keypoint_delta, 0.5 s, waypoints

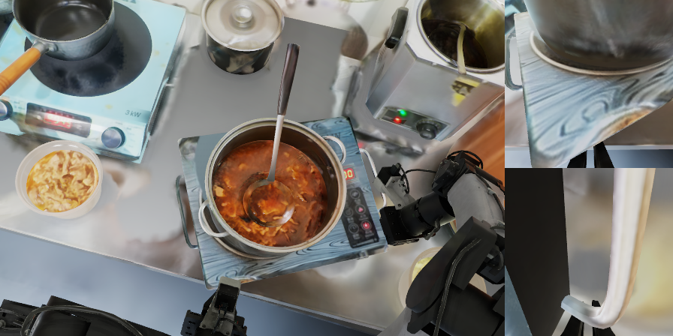R 371 844 230, -25 96 -6, 94 26 21, 9. L 60 831 117, 23 41 89, 97 1 -25, 8. Camera 872, 12 91 39, 99 -13 0

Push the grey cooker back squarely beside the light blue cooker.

R499495506498500496505502504 L513511495474494512466481510
